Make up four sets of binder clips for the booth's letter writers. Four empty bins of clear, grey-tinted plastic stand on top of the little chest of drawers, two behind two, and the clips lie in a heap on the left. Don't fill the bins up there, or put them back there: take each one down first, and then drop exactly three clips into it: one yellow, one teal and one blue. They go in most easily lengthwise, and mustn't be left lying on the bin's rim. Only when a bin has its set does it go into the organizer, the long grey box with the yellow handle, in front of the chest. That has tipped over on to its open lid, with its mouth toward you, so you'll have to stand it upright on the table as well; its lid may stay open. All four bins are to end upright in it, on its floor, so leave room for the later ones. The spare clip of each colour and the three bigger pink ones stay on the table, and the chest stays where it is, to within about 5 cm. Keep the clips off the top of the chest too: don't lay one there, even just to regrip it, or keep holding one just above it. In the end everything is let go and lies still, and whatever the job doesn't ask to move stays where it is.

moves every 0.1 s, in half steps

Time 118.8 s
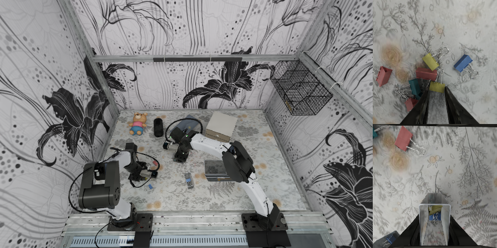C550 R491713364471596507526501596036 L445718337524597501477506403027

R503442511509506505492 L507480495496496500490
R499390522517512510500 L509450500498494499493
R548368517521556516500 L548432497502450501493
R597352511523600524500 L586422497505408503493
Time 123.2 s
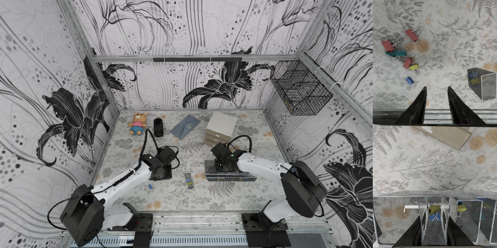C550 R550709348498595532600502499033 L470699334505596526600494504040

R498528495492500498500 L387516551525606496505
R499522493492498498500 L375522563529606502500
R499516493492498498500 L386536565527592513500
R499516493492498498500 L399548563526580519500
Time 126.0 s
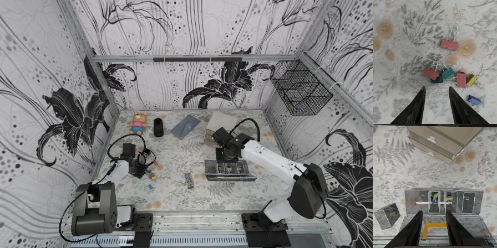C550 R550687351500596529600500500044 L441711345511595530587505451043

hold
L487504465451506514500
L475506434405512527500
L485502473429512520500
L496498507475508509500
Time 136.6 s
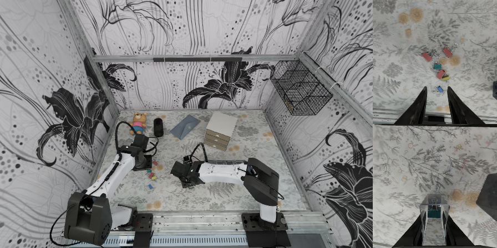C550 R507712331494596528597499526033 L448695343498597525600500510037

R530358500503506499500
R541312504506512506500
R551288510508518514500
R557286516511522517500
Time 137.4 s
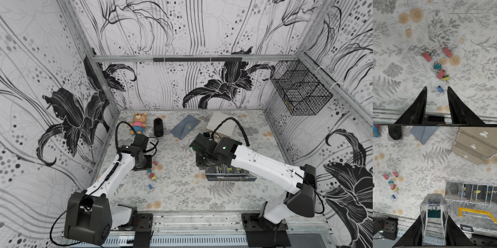C550 R522670340484591538599514509032 L448695343498597525600500510037

R590566564518514517500
R552592554517508514500
R518586533510502508500
R502568522505498503500
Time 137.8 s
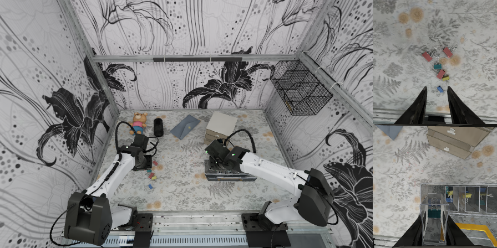C550 R539690344490591539599511499032 L448695343498597525600500510037

R491522520506498506500
R494506515504498505500
R499492511
R500490509
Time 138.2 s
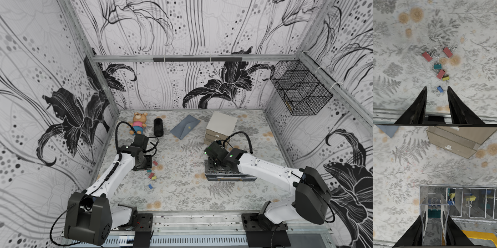C550 R539694345490591540599511500032 L448695343498597525600500510037

R500490509
R500490509
R500490509
R500490509
R499492506
R498492503
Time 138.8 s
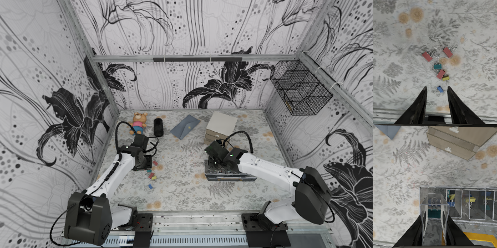C550 R539694346489591540599512500032 L448695343498597525600500510037

R497492501
R500494500
R500494500
R500494500
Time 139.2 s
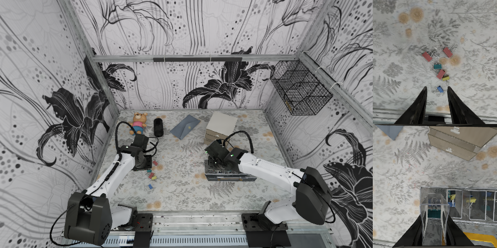C550 R539693346488591541599513501032 L448695343498597525600500510037

hold
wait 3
R495518504497500496500
R491534511496502495500
R489554512491502491500
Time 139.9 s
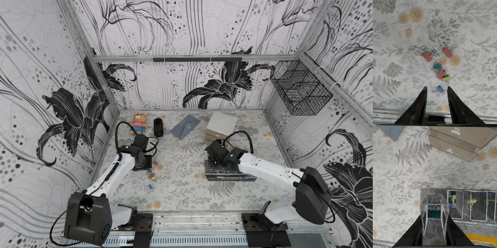C550 R538694347488591541599513501032 L448695343498597525600500510037

R492572510487502486500
R493574508487502486500
R493568508489500487500
R494558506491500491500
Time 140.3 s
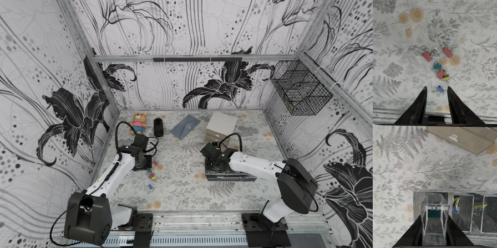C550 R537704348495594535600506500032 L448695343498597525600500510037

R497552505491500491500
R498542503493502492500
R502540501493502492500
R503530499494500494500
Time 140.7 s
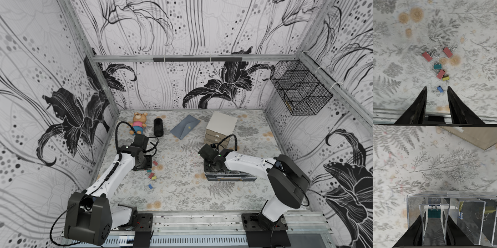C550 R537709348497595533600503500032 L448695343498597525600500510037

R503520499496500495500
R504518497496500495500
R505518496496500495500
R505518496496500495500
R505518496494500494500
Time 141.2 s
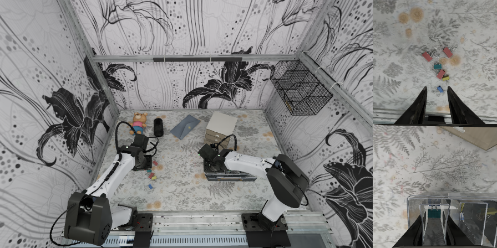C550 R537710349497594533600503500032 L448695343498597525600500510037

R510518490493500492513
R517514486490500490513
R516460488493500492508
R517410491495500493500
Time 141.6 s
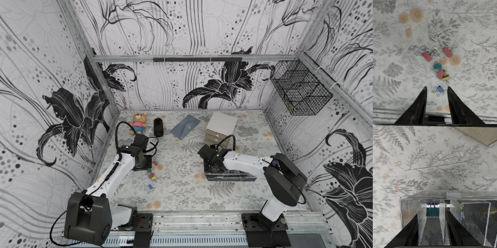C550 R538711348500595530600501500044 L448695343498597525600500510037

R511366501
R508340511502500501500
R510376510
R513428505497500494500
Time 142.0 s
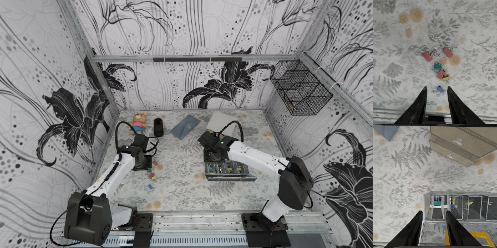C550 R536689353497594533600504499044 L448695343498597525600500510037

R515476494493500492500
R510492494496500495500
R505496498
R503496499
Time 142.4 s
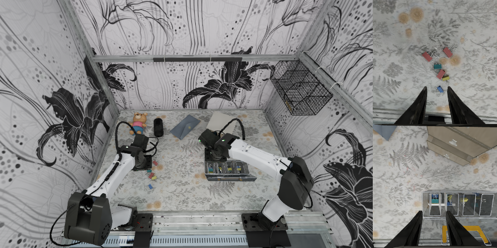C550 R537688352499595531600501499044 L448695343498597525600500510037

R503496499
R501496498
R501496498
R501496498
R501496498
R500496500
R500496500
hold
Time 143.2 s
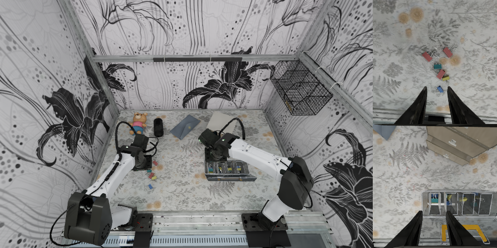C550 R537687352500595531600501499044 L448695343498597525600500510037

hold
hold
hold
hold
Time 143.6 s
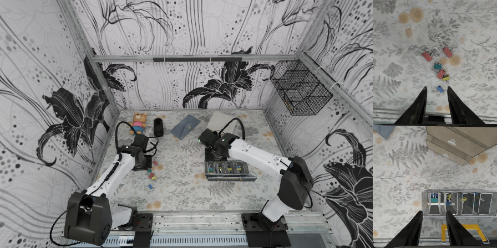C550 R537687352500595531600501499044 L448695343498597525600500510037

hold
hold
hold
hold
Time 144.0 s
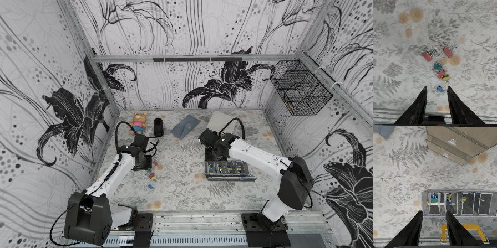C550 R537687352500595531600501499044 L448695343498597525600500510037

hold
hold
hold
hold
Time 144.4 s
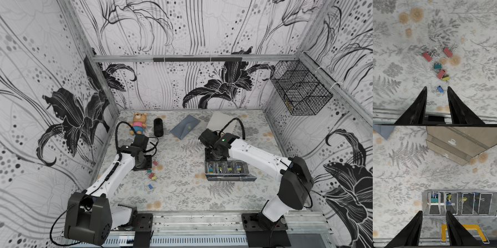C550 R537687352500595531600501499044 L448695343498597525600500510037

done
